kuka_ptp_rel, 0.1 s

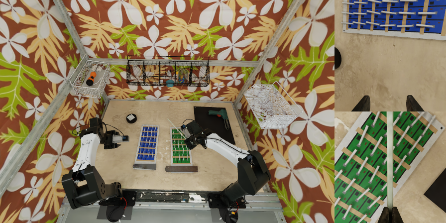R joints 32 93 64 -39 3 -7, 314 -112 85, 33 16 -93, 61 -79 8, 5. L joints 20 79 62 -59 25 105, 285 331 137, 34 -32 -89, -94 -8 -33, 44. Camera -87 33 909, 62 0 -78, 2 -100 1

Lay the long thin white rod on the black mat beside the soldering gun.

R: PTP_REL {A1 -1.90, A2 0.43, A3 0.68, A4 -0.81, A5 -0.14, A6 2.32}
R: GRIP(0.0)
L: PTP_REL {A1 -0.05, A2 -0.04, A3 0.00, A4 -0.02, A5 0.00, A6 -0.07}
